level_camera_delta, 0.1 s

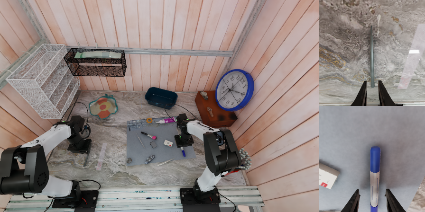R 176 831 378, 0 100 1, 98 0 18, 41. L -385 801 316, 0 100 -5, 100 0 1, 18. Camera 853, 3 77 64, 100 -4 0

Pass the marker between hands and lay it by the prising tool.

R504509495497500499501 L499480505504500500501
